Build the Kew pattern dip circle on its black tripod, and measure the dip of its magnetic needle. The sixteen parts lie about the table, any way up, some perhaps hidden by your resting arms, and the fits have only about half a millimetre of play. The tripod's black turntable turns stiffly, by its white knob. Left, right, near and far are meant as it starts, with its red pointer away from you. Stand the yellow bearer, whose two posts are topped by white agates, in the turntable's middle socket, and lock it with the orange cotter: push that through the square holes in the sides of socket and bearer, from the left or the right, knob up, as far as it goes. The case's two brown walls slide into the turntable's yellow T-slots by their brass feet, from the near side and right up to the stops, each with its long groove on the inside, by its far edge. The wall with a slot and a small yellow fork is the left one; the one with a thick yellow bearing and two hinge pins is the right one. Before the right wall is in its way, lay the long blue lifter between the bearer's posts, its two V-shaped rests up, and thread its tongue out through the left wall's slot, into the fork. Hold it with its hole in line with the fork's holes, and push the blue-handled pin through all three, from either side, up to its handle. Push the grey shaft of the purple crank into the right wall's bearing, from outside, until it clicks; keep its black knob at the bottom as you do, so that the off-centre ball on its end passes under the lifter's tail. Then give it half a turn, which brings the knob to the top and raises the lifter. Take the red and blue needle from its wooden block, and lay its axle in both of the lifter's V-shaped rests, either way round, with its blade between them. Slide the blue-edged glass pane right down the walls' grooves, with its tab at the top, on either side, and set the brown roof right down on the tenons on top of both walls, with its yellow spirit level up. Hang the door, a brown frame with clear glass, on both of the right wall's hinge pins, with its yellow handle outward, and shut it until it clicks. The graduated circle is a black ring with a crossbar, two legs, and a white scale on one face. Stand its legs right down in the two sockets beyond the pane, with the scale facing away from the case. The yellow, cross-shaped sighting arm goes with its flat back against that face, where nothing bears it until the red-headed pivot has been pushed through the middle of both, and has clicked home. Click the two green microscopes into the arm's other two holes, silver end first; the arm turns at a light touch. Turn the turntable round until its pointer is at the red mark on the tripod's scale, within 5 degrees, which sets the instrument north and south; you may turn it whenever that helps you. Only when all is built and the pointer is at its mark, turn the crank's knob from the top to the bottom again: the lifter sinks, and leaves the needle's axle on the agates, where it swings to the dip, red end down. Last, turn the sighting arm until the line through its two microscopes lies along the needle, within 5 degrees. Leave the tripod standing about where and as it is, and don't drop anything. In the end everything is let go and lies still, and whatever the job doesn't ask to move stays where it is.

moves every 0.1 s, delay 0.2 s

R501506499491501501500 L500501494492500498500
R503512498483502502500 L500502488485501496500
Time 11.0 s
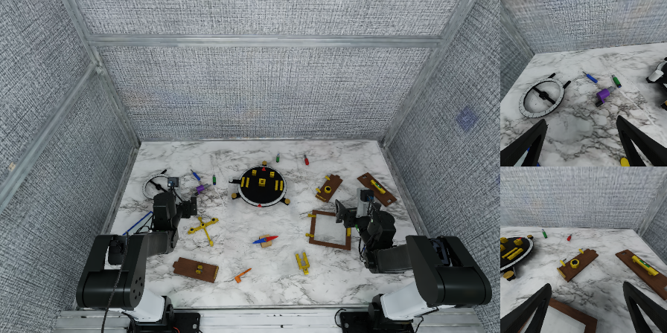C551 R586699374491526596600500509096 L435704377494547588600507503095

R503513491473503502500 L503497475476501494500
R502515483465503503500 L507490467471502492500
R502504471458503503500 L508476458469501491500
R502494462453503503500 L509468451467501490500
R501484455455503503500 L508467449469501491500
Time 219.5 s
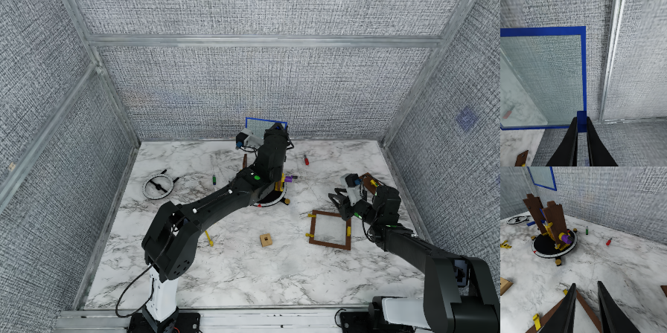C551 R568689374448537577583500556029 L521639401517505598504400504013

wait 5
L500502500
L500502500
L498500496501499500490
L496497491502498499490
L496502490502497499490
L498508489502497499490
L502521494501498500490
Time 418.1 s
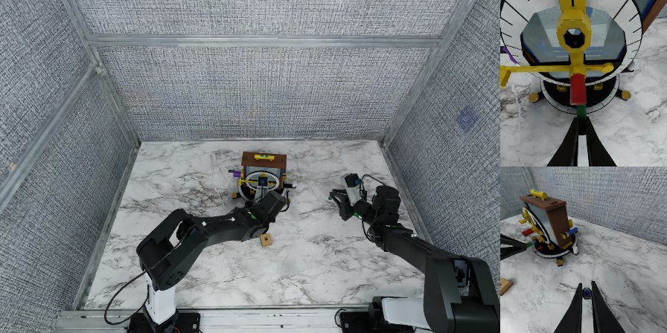C551 R567689374448537577583500556012 L508706370505566575600502492012

L496501504501499503490
L496500504501498502490
L496501504501498502490
L496501503
L496502503501499503490
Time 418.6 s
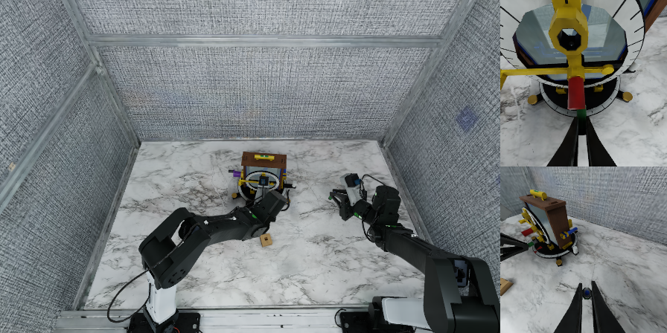C551 R568689374448537577583500556012 L508706372504565576600503492012

L496502503501499503490
L496501503
L496501503
L496500503
L497500502
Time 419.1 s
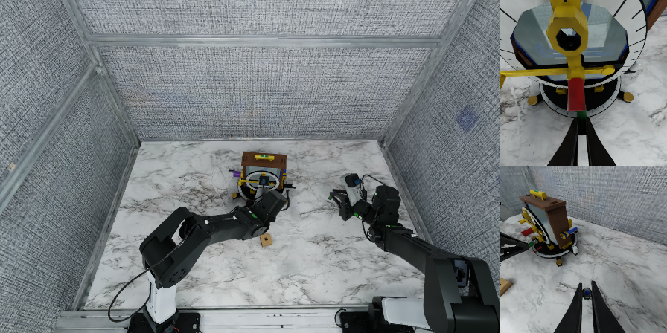C551 R568689374448537577583499556012 L508707372504565576600504492012

L498500501
hold
hold
hold
hold
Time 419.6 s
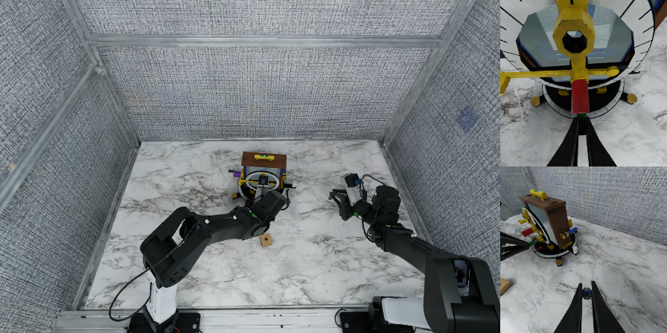C551 R568689374448537577583499556012 L507707373502564577600506493012

L501500500
L503500500
L502500501
L500501502499499499490
hold
L499501501
L498501501
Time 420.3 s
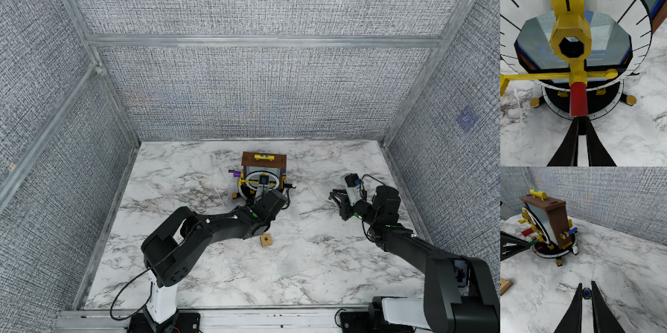C551 R568689374448537577583499556012 L508706373502564577600505493012

L499501501
L499501502
L499502502
L499501503
L499500503
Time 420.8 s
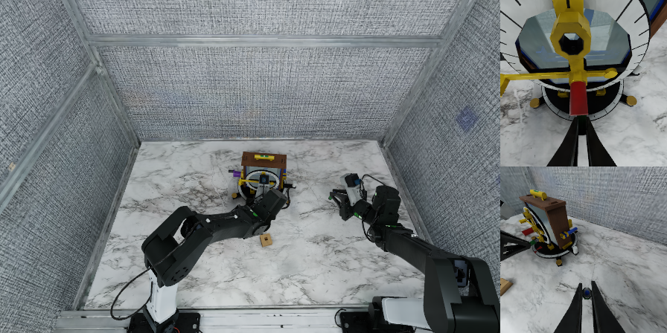C551 R568689374448537577583499556012 L507706374502564577600506493012

hold
hold
hold
hold
hold
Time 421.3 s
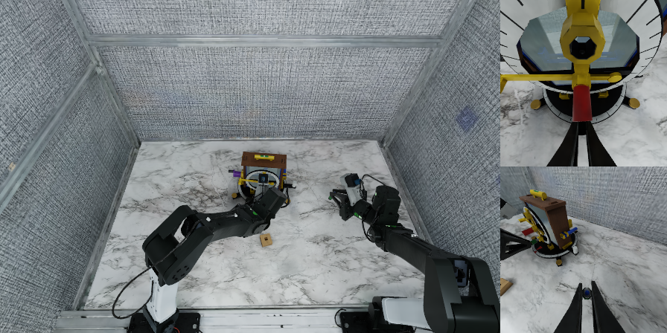C551 R568689374448537577583499556012 L507707375501564577600506494012

L498498505500499503490
L496495511501498506490
L498495510501499505490
L500496507501500503490
L499495505
L498494506
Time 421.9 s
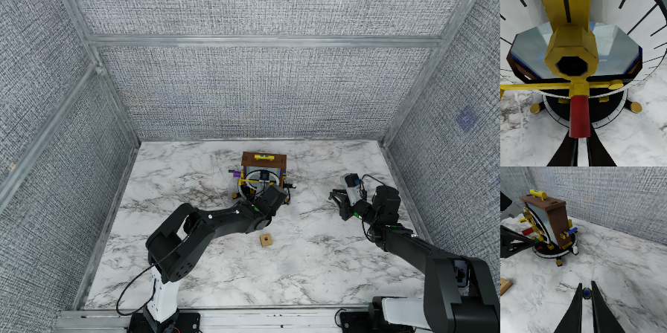C551 R568689374448537577583499556012 L507706377499565576600508494012

L498491509504498499490
L498488511506498498490
L498487513506497497490
L498485514507497497490
L498488511506497498490
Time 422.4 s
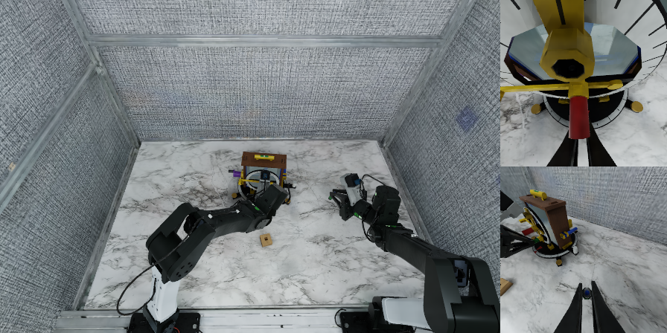C551 R568689374448537577583499556012 L507706377499566575599509493012

L498491508504498498490
L498496504502499500490
L498501500500500501490
hold
L498501500
hold
L498500500
hold
L498501500
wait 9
R494498499495499504490 L499500500500499500519
R487495497490498508490 L498500500500499500519
R483497494481499513490 L498497494502499499516
R480497492476500516490 L499493487503498498500
R476506487463502521490 L499493480502499498500
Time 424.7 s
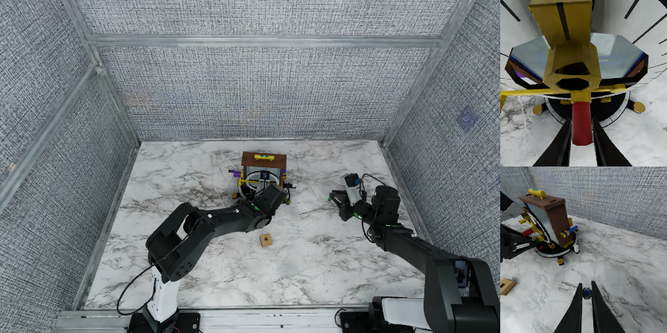C551 R567690373447539575583505555012 L506706377498565576599510494029

R473515482452505524490 L500488477502499497500
R469513478446507526490 L504482470503503498500
R468512474442509525490 L506480465503507500500
R468508469440511523490 L516470454504521502510
R468504466439513521490 L527458447506533503510
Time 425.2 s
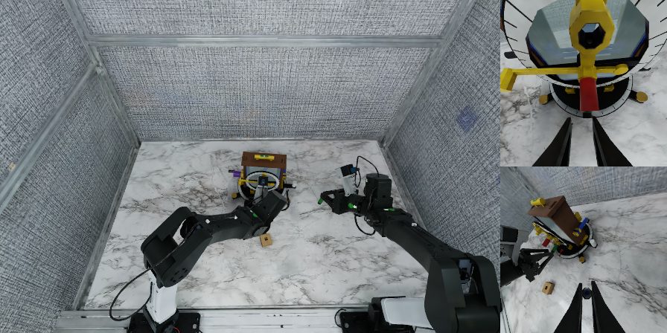C551 R558689370439553558579546541012 L504707371496564577599513494030

R469501464438515518490 L533443440510543505506
R470500462437516515490 L537435437514548506500
R472497463440516511490 L534438440516547507500
R474495464443515508490 L530446443516544508500
R478495467450514505490 L526458451515538507500
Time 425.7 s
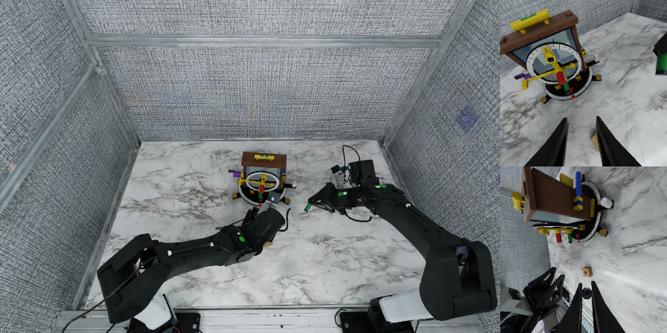C551 R544686361431568525566573482012 L512687349528554579586523454039

R481495470456512503490 L523465456514534506500
R485496473462510502490 L521471463513528504500
R487496477467509501490 L521473467512525502500
R489497481472507500490 L523479485509518500500
R490497483476506499490 L524484501506511498500
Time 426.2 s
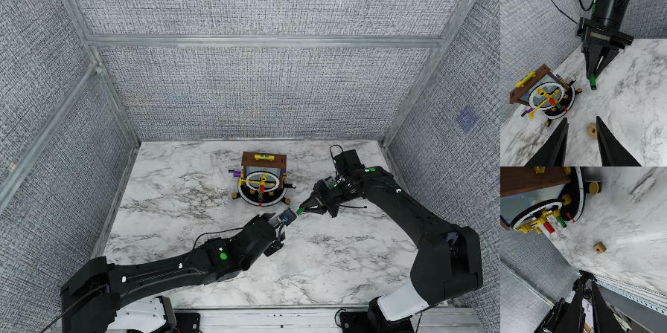C551 R538683353430571504558560445012 L517674337551545574564538433039

R492497485480505499490 L523491508503507497500
R494498487482504499490 L522493509502505496500
R497498490487503500490 L516498502500505498500
R498499492490503501490 L512503496498506500500
R498499493492501501490 L511500494498506500500
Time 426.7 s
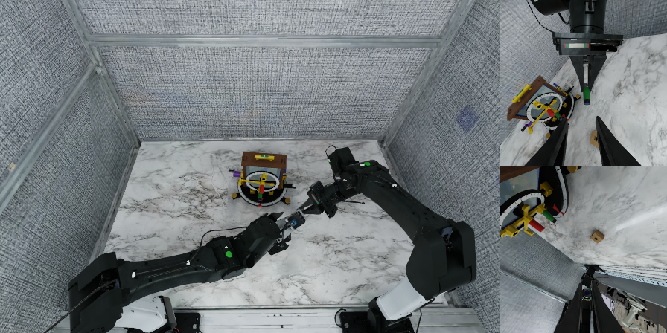C551 R535681350431572495554547430012 L522675339554544572557544430039

R498500493494500501490 L510496495498505499500
R498500493494500501490 L509493495499505498500
R498500494495500501490 L509492495499505497500
R498500494495500501490 L508492495499505497500
R499500495496499501490 L508492495499504497500
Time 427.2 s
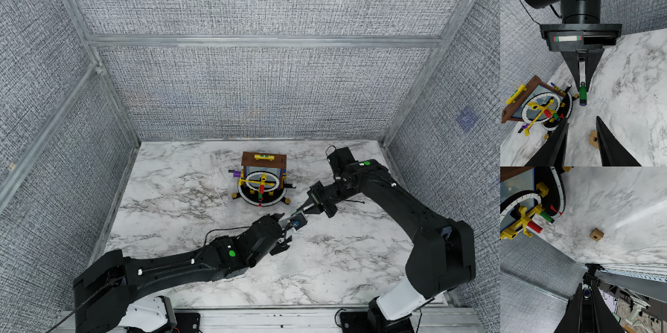C551 R535681349431572494552544427012 L523677339554546571555545429039

R499500496497499500490 L507492495499504497500
R499500498 L505494496500502498500
L503497497
L501499498
hold
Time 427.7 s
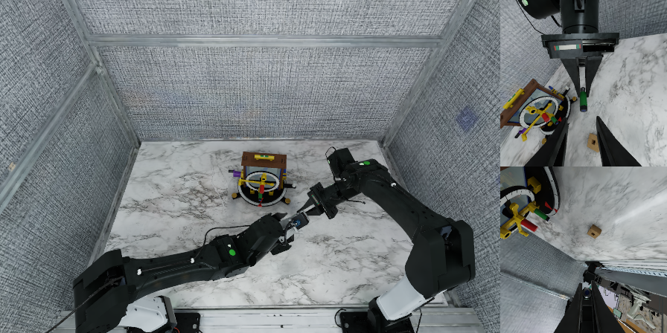C551 R535681348430571491552541425012 L525676338557545569553543427039

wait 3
L505499500500499499500
L510499501500497498500
L510501508499495498500
L507506517499493498500
L506509517499495499500
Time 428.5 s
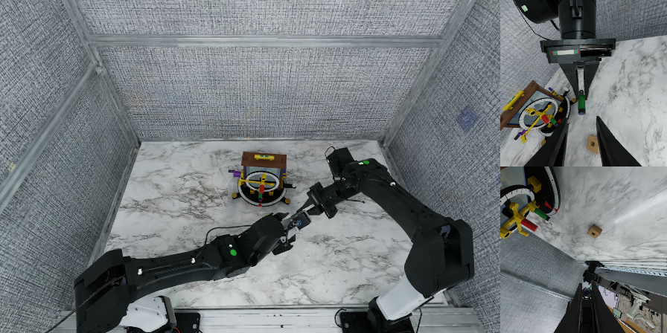C551 R535681348430571491552541425012 L526675338558544568553543427039

L508508513500498499500
L507505510
L505504508500500499500
L504502507
L503501506
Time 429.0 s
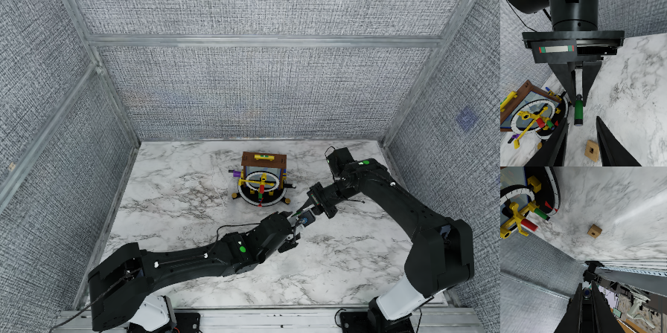C551 R535681348430571491552541425012 L529678341555546569555543428039

L503501505
L503502505
L503502505
L503502504
L502500503501500499461
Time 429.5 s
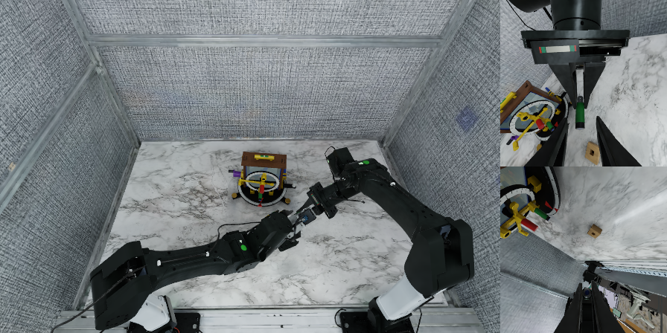C551 R535681348430571491552541426012 L530679342555546569555542428039

L502499502501500499460
L502500502501500499482
L503500501501500499489
L503500501501500499489
L502500501501500499489
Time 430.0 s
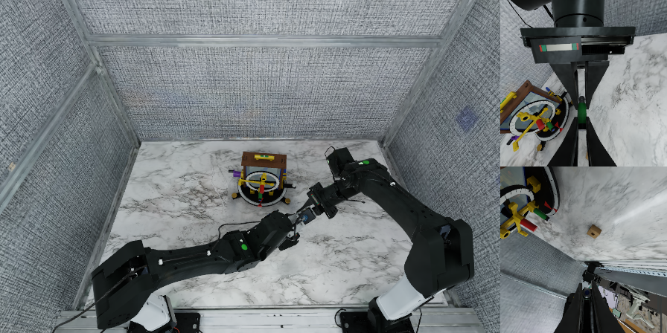C551 R535681348431572491553541426012 L530679343555546570555542428012

L502500500
hold
hold
hold
hold
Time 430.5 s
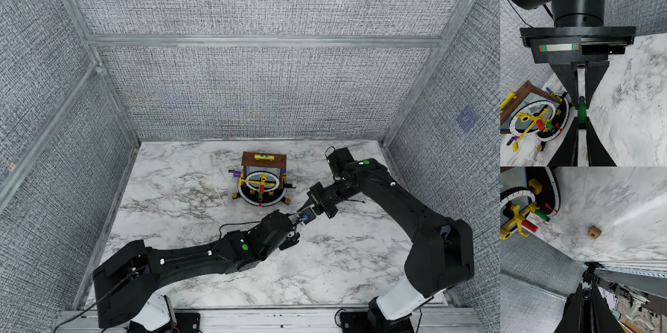C551 R535681348431572491553542426012 L530679343555546570555543429012

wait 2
R499499498
R500499500 L496504501499499502490
R501499501501500500490 L492509502499498504490
R501499501501500500523 L492509502499498504490
R501499501501500500523 L493509500499498504490
R501499501501500499519 L493509500499499504490
R502501501 L492512499498499505490
R502501501 L492513498497499506490
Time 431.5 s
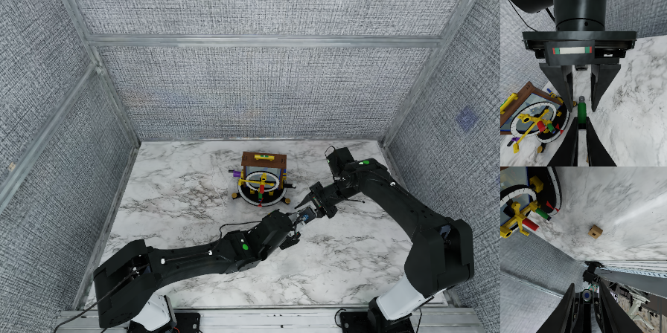C551 R535681348430571491553542426032 L530678343555544571556543429012

R503502501 L491514498497499507490
R506495498500500499500 L495510498498500504490
R509489494499500500500 L500504497499501502490
R513483492 L501501498
R517481489498499500500
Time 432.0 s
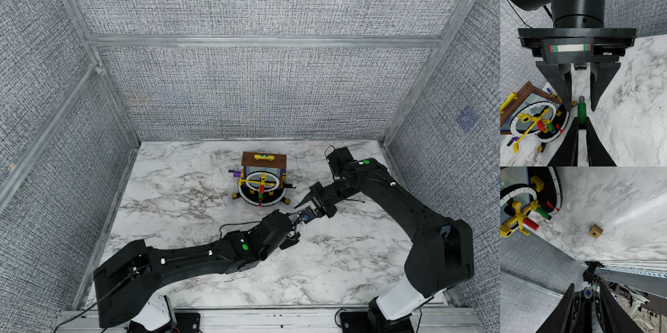C551 R535680348430571491553542426033 L530679343555545570556543429012

R522478505512496500500
R524477519526493499500
R525494526539488498500 L497497492499500500490
R526512527546484496500 L494493486
R526522529552481494500 L487491487499497498490
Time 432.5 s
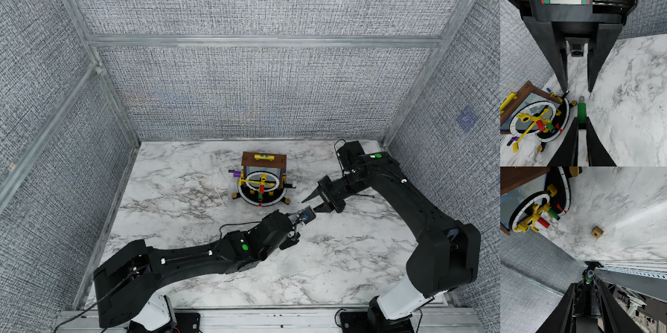C551 R541674351430572497554550432033 L530679343555545570556543429012

R526524534556480491500 L481488490499493496490
R525516539562480488500 L474489513499480494490
R525509540565481486500 L471493533498470493490
R527503539566482482500 L464502544498461493490
R528499539567484480500 L459505549500455492490
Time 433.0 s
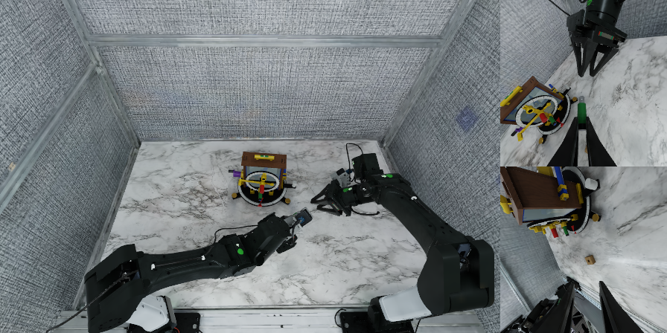C551 R550684359433570523567571479033 L526678341551545573561541432012

R528498535563486477500 L458506545502456492490
R527497531559488476500 L458503540504459492490
R525493526552491477500 L464499533506465492490
R523491522547493479500 L468496529507469492490
R520489518540495481500 L477492526507476492490
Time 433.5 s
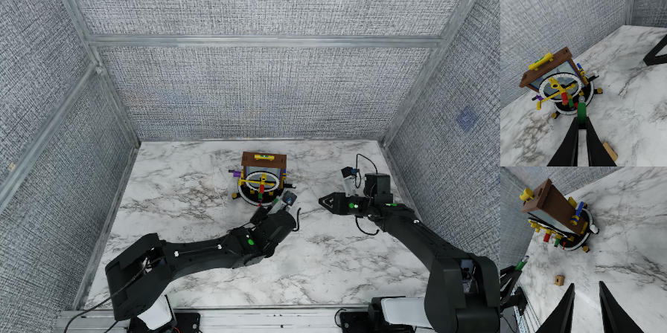C551 R559691367439558554579551534033 L515684356516544589587537467012

R517489515535496483500 L484489526507482492490
R514494512528497485500 L492489524506489494490
R513501509521498487500 L499490522504495496490
R511502507517499490500 L497495516502496499490
R509501505515499491500 L492500511501496502490
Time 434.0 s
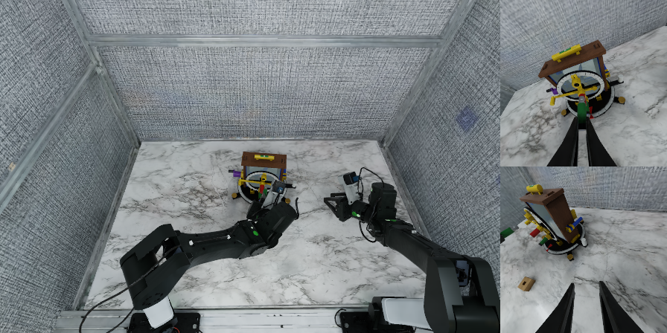C551 R564693371444546569582520554033 L509685365498539592594533488012

R508492506515500493500 L493500507500497503490
R508482509515501494500 L495499505501498502490
R508483508512502496500 L497498503
R508487506509502497500 L498497503
R507489505508502497500 L497497503
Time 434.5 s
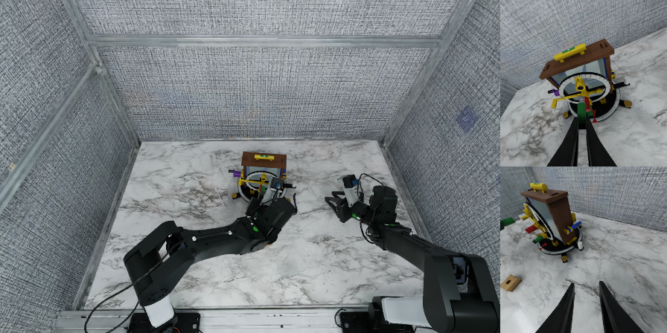C551 R566692373445541573582507557033 L508686368495539592594534491012

R507490504507502498500 L497498503
R506491503507502498500 L497498502
R506491503506502498500 L498498502
R505493502505501498500 L499497501
R503497500503501499500 L499497501
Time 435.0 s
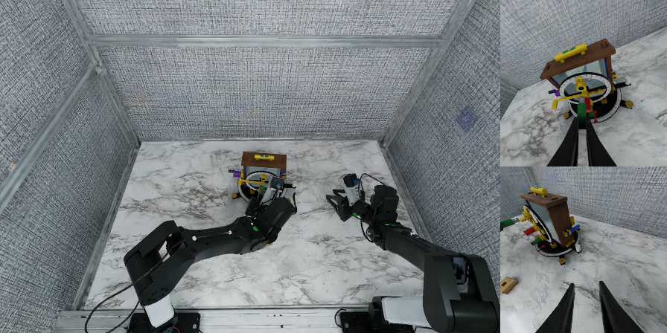C551 R567690374447538576582503557033 L507686368494539592593535491012

L500497501
R500503498 L500497501
L501498501
L501498500
hold
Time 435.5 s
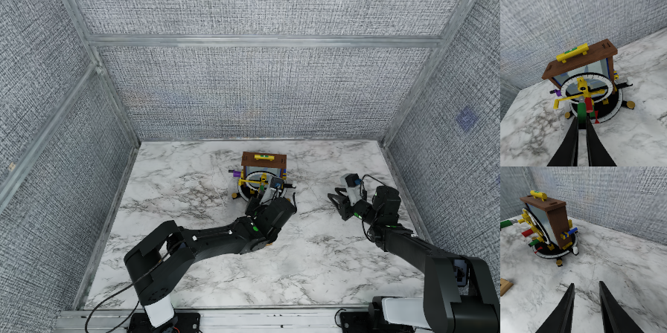C551 R568689374448537577583500556033 L507686368493538592593535492012

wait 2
L500499504501498500490
L500498508503496500490
L501500508502497500490
L501503506
L500502504
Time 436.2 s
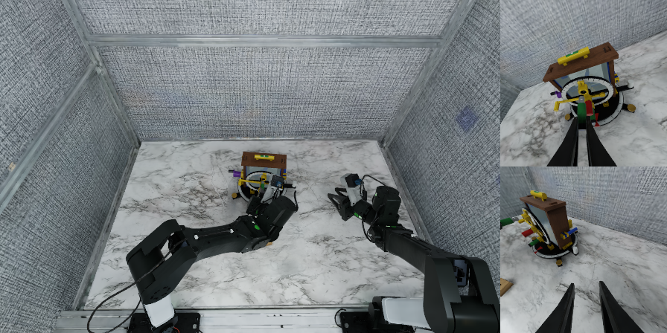C551 R568689374448537577583500556033 L507685370492537593594535494012

L501501503
L500500503
L500500503
L500500502
L501501502
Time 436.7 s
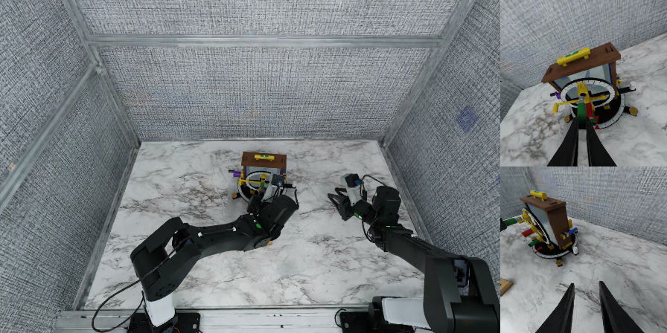C551 R568689374448536577583500556033 L507686371491536593594535496012

L501501502
L501501502
L500501502
hold
hold
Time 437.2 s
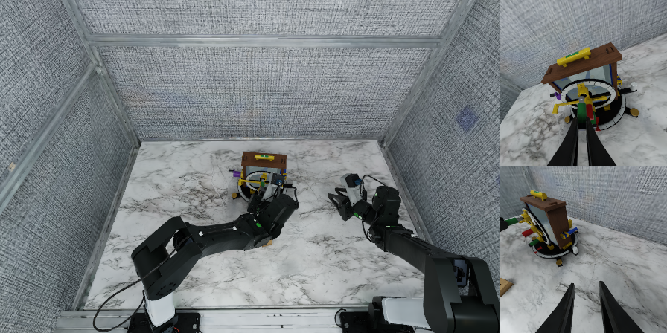C551 R568689374448537577583500556033 L507686372490536593594535496012

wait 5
L501501499
L502501499
L503501499
L503501499
L503501499
L502500499
L502500499499501501490
L502500499
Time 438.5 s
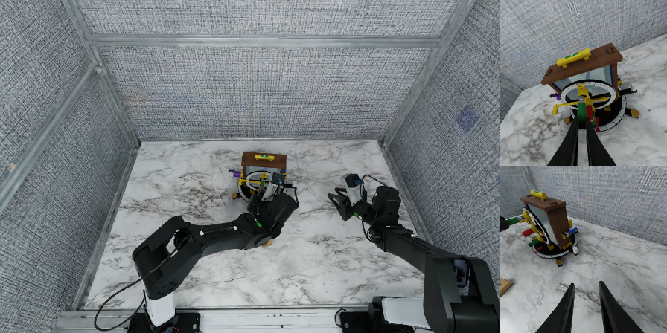C551 R568689374448537577583500556033 L508686372490536593594535496012

L502501499
L501502498
L500503498
L499503499
hold
hold
